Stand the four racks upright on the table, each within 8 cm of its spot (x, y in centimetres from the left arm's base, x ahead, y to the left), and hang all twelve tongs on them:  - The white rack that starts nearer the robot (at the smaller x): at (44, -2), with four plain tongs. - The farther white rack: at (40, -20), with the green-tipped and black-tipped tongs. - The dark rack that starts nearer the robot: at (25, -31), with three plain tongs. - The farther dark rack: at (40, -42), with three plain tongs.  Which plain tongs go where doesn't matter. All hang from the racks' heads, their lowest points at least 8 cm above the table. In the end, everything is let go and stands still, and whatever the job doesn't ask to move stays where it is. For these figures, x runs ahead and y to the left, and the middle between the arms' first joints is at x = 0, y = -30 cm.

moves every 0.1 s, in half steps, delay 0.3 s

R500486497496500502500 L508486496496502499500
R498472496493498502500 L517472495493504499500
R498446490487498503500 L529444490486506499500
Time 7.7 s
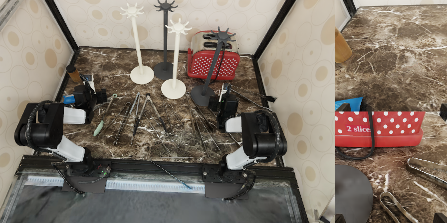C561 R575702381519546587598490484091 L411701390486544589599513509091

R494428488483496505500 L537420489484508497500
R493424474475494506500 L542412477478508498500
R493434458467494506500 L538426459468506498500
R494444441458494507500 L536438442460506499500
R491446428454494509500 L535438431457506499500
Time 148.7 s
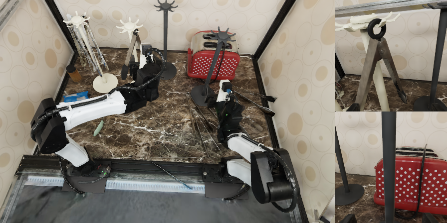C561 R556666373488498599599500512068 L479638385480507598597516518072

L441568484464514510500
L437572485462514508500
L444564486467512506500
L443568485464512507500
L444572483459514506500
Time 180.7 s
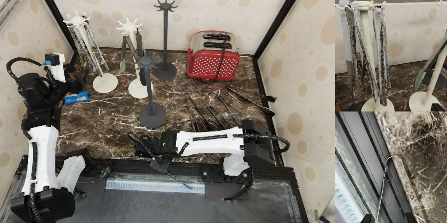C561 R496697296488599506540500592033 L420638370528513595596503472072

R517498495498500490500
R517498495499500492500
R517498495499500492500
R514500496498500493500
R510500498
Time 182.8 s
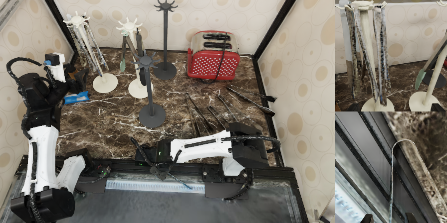C561 R499706290495600503553501585033 L420638370528513595596503472072

R505522504
R509528505
R512530504501502496500
R510526503
R507520503
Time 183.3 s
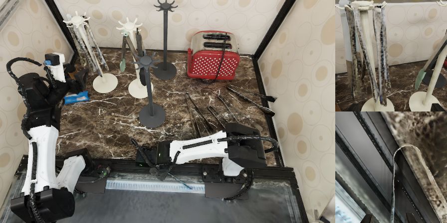C561 R498709290493600503554501584033 L420638370528513595596503472072

R507514503
R507512503
R510512503
R510512503
R507508503
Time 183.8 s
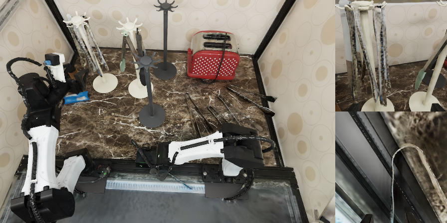C561 R498712290494600503554501584033 L420638370528513595596503472072

R502504504
hold
hold
hold
hold
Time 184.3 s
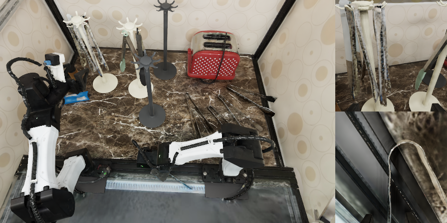C561 R499713290495600503554501584033 L420638370528513595596503472072

hold
R502500501500500500468
R502500501500500500468
R502500501500500500488
hold
hold
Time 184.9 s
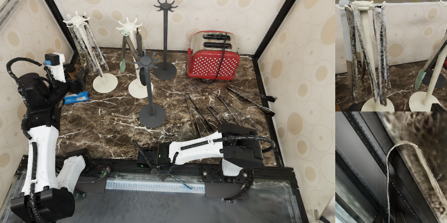C561 R499713291495600503555500584008 L420638370528513595596503472072

hold
R501476498
R501454498
R502428501
R496406505502500504498
R490384515510498516498
R494374526515498523498
R496364540522498530498
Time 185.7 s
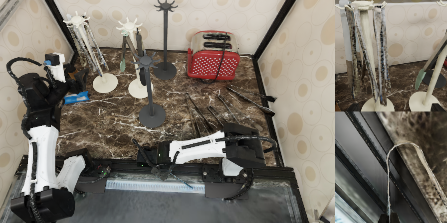C561 R500709291496600503555500584004 L420638370528513595596503472072

R493358551528496535498
R488366557530496539498
R485374557531496541498
R482384560533496542498
R479388558533496545498
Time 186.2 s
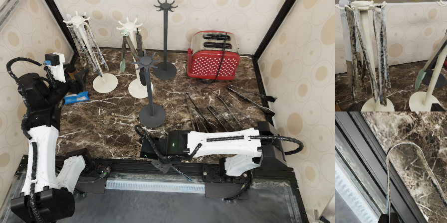C561 R498689296481597512555501583004 L420638370528513595596503472072

R471386559535496549498
R464382558534496553498
R462382560536496554498
R464384558536496554498
R465384556539496554498
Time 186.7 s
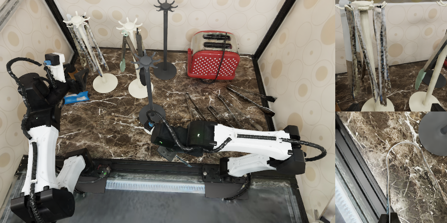C561 R498670307457586529555499583004 L420638370528513595596503472072

R466386555539496554498
R466382555539498557498
R469376555539498557498
R472370554539498560498
R475366554541498561498
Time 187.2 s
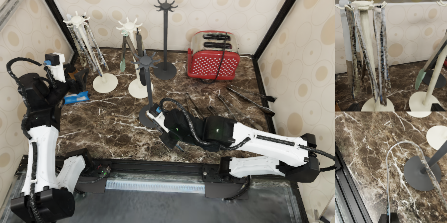C561 R495655318438565543556498583004 L420638370528513595596503472072

R482368555542496562498
R489366555542496562498
R495372550540496558498
R497378542539494554498
R499388530535492549498
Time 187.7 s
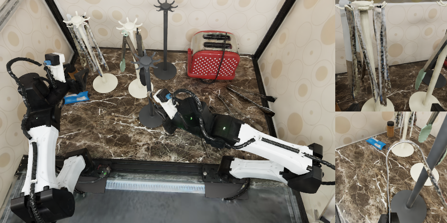C561 R494644331427539556560498580004 L420638370528513595596503472072

R499398520532490544498
R501406511528490538498
R502412504526490534498
R503420500525490530498
R503426500523492526498
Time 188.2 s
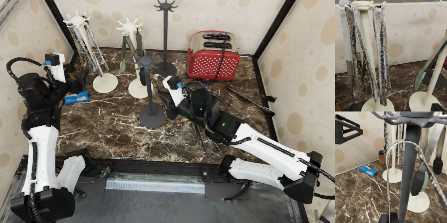C561 R496636342424517562563500577004 L420638370528513595596503472072

R504428498523492526498
R506430499522494523498
R504434498521494522498
R502438494519494521498
R499442489519492518498
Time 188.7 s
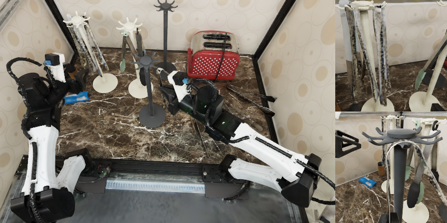C561 R498633345423507563563501578004 L420638370528513595596503472072

R497446487516492515498
R497446487516494515498
R499446489514494514498
R500450490514496514498
R500458490511496512498
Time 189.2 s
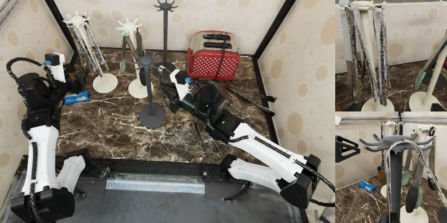C561 R498631346422503562563501578004 L420638370528513595596503472072

R502466494509498508498
R503478497506500505498
R501488498
R500492500
R502496501
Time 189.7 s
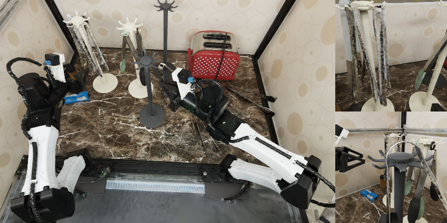C561 R498626345421495561561501579004 L420638370528513595596503472072

R503496503
hold
hold
hold
hold
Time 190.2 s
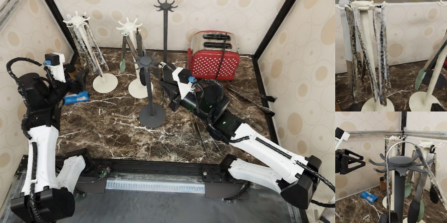C561 R498625345421494561561500580004 L420638370528513595596503472072

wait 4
R496514505
R494524511
R490530512
R487536516
R482538516
R480532515
R480524515
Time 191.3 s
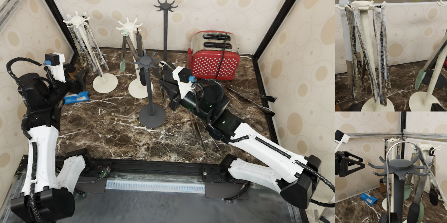C561 R498624345421493561561500579004 L420638370528513595596503472072

R480520515
R477516520
R472512521
R476512524
R481510521502498504498
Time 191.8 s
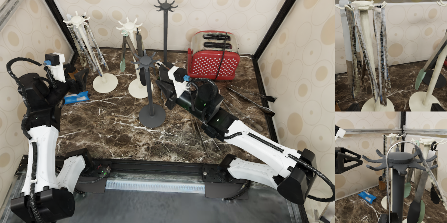C561 R495628348421495561561500579004 L420638370528513595596503472072

R489504514
R489500501494498511498
R488498493485498516498
R488500493486498514498
R488500490481498518498
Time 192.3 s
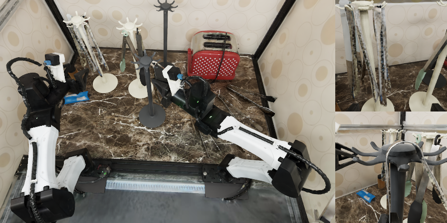C561 R491631352421496561561501579004 L420638370528513595596503472072

R488498490477498520498
R489506491478500518498
R491512492482500516498
R494512498487500513498
R496512499491500508498
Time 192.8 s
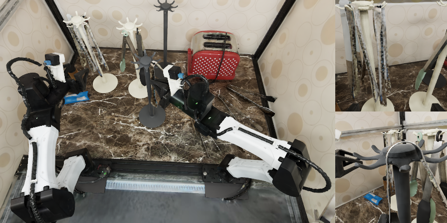C561 R490631350421496561560513579004 L420638370528513595596503472072

R496516499493500505498
R496520499493498502498
R494520498
R494520498
R494520498
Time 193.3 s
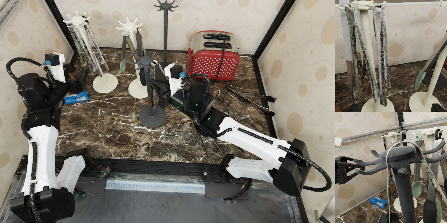C561 R489630350422494562560520577004 L420638370528513595596503472072

R496518499
R496512499
R497504500
hold
hold
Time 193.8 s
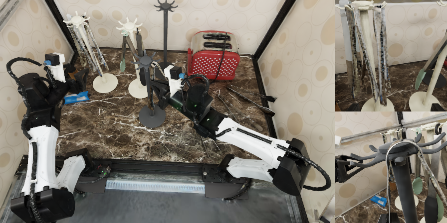C561 R489632350422495562560522577004 L420638370528513595596503472072

hold
R498500499501500498514
R498500499501500498513
R500500500500500500509
hold
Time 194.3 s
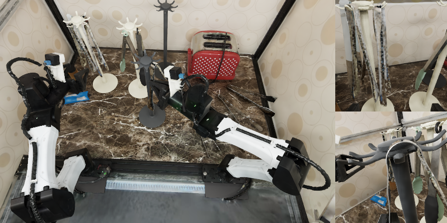C561 R489632350422495562560523577005 L420638370528513595596503472072

R502506501
R502506501
R503506503508500491500
R502506504517500485500
R502506504523498480500
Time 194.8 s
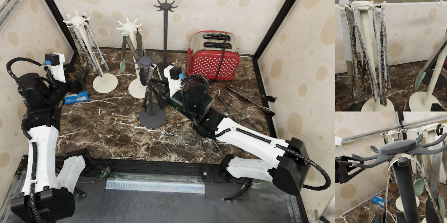C561 R489631350422494562559523577015 L420638370528513595596503472072

R502506501527498476500
R502506507525488479500
R504506508521478481500
R506506512514464486500
R504502508509452489500
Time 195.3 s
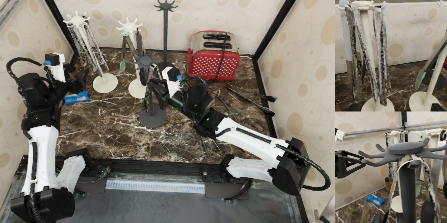C561 R489632350420494560559510580015 L420638370528513595596503472072

R500496503505442494500
R498490493504440495500
R494490485503452497500
R494488485504454498500
R496490489504456498500
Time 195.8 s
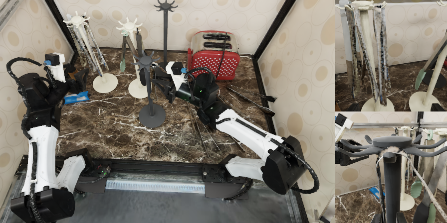C561 R492634356410497543543502590015 L420638370528513595596503472072

R498490496504458498500
R502490501504462498500
R501490498504462498500
R501488496504470498500
R502492494504482498500
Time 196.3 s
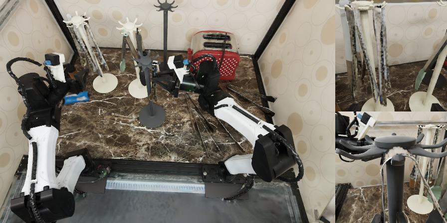C561 R492634357402498519519502598015 L420638370528513595596503472072

R502494491503490500500
R502496494
R503496500
R503496503
R502496504
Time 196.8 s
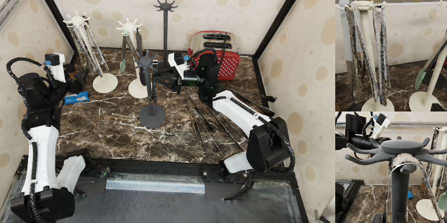C561 R492633357400498505505500600015 L420638370528513595596503472072

R502496504
hold
hold
R500504503
hold
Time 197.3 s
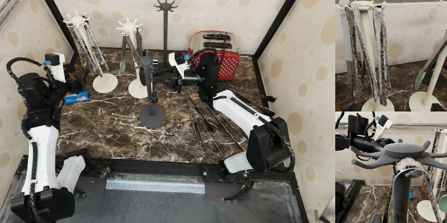C561 R492632356400497503503499600015 L420638370528513595596503472072

hold
hold
R525502504
R551502510
R571508508494506495500
R576514495488510493500
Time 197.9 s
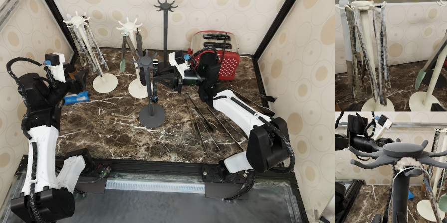C561 R493632357400498504504500600015 L420638370528513595596503472072

R567528477479516488500
R561544469474520484500
R550564473468524479500
R542578483463530476500
R536590490460532473505
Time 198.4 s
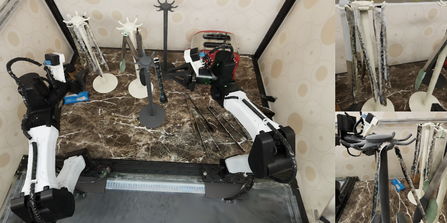C561 R506633360401501514514504599015 L420638370528513595596503472072

R535594492460532470505
R533596494459532467505
R535594492461532466500
R534592489462532464500
R536588488465530464500
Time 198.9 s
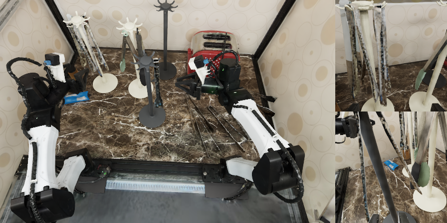C561 R514643358406519529532520593020 L420638370528513595596503472072

R535584485468528464500
R534580484468526464500
R535574482469526465500
R537570483470526463500
R538568485469526462506
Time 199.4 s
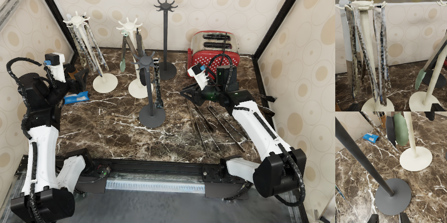C561 R520658358420546538555531578021 L420638370528513595596503472072

R537566486468526464506
R540566486468526464500
R541566484468526464500
R542564483468526464500
R542562483469526462500
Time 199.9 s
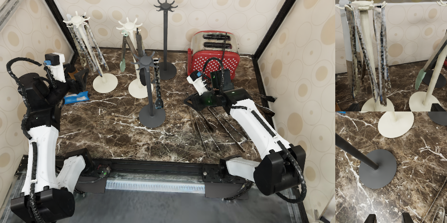C561 R526671355439570537572529563027 L420638370528513595596503472072

R542560483469526462500
R542558480469526462500
R542556480469526462500
R540552479470526463500
R532538482480520471500
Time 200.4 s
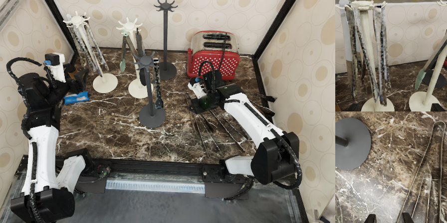C561 R532682354460587529585523548027 L420638370528513595596503472072

R528532484483518476500
R524526486485516477500
R520526485485514480500
R516522487487512482500
R514516486488508486500
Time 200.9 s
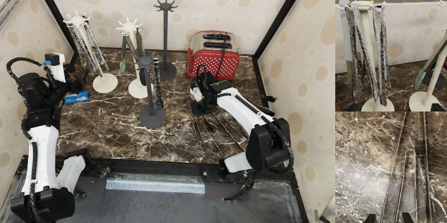C561 R538691352482597518593511534027 L420638370528513595596503472072

R513512487490508487500
R511514486490508487500
R510516485490508487500
R510516485488508486500
R508510486492506488500
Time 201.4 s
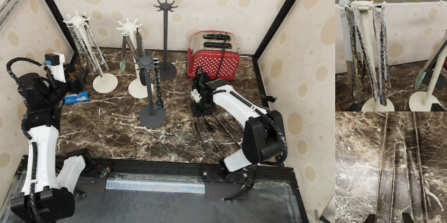C561 R540695352492599511596504527027 L420638370528513595596503472072

R506504489496504492500
R504502488497502495500
R504502488
R503502487
R503502487
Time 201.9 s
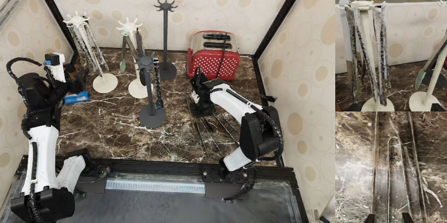C561 R541698351498600508597500524027 L420638370528513595596503472072

R502502488
R502500491
R502500494
R503500497
hold
hold
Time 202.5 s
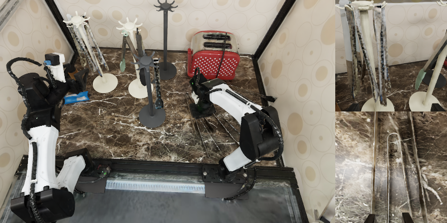C561 R541698350499600507597499523027 L420638370528513595596503472072

hold
R496516502502500501496
R492532504503500503500
R490544502503500503493
R492550504503500503495
R495546509
R498544512
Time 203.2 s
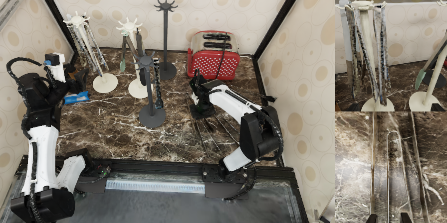C561 R541700349499600506597499523023 L420638370528513595596503472072

R497540513
R498536512503502503500
R497532510
R499528507
R502526504500502500500
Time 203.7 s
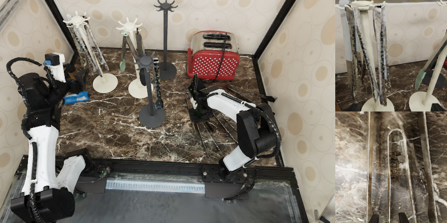C561 R541707349499600507597499524019 L420638370528513595596503472072

R503528503
R504528501
R503522500
R502516501
R502510504
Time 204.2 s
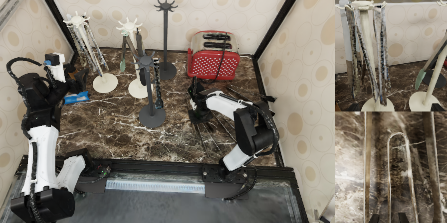C561 R541711349499600507597499523019 L420638370528513595596503472072

R503510503
R504510501
R503510500
R503510500
R502506501
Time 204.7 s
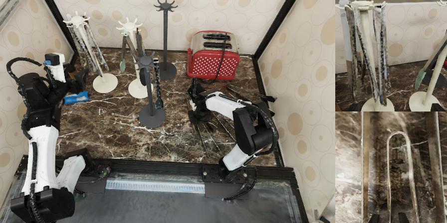C561 R541712349499600507597499523019 L420638370528513595596503472072

hold
hold
hold
R500500500498500499481
R500500500498500499481
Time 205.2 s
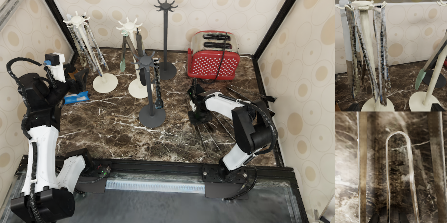C561 R541713349499600507597499523019 L420638370528513595596503472072

R500500500498500499495
hold
hold
hold
R501476498
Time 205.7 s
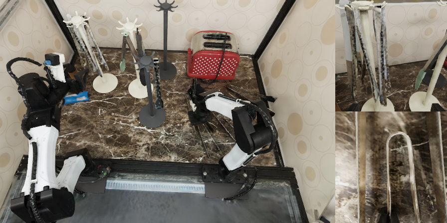C561 R541713349499600507597499523004 L420638370528513595596503472072

R501452498
R498428499
R492410504506498502498
R477392515517498504498
R466380524526498506498
R449368528535496508498
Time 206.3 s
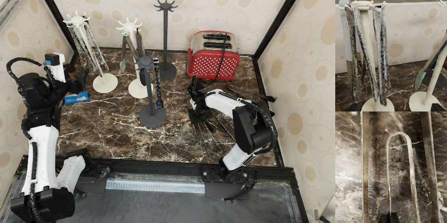C561 R541708350500600505597499523003 L420638370528513595596503472072

R443360529541496507498
R444354519545496508498
R447350511549498509498
R452358500552500511498
R455366492554500513498
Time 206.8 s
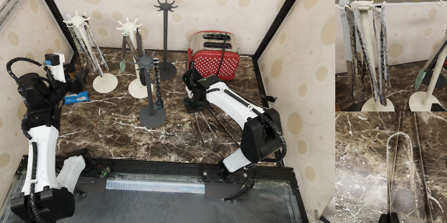C561 R532687356496597523597498526003 L420638370528513595596503472072

R459378487557502515498
R459384487559502516498
R459388487563504520498
R460392489564504523498
R463400486562504525498
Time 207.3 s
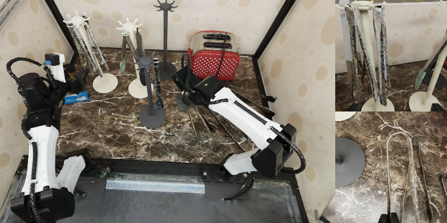C561 R522667353491588546595494530003 L420638370528513595596503472072

R466404485562506525498
R465406482563506527498
R465404480563508530498
R465400480563508533498
R464394478564510536498
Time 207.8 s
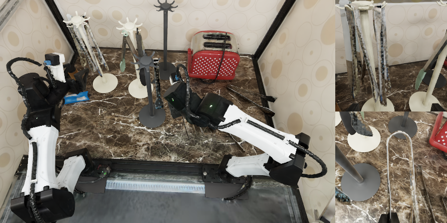C561 R513652345481568571594491534003 L420638370528513595596503472072

R461390479564512539498
R458386476564514539498
R455388482558518539498
R455390489552520537498
R464406507542522534498
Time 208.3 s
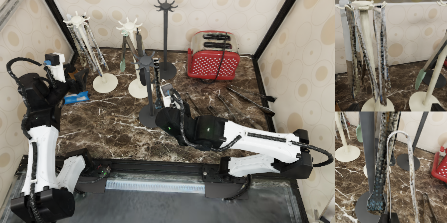C561 R501641336471536589593489535003 L420638370528513595596503472072

R477422515532520531498
R491430518523518529498
R496438515517514527498
R497448513514510524498
R502456514511508522498
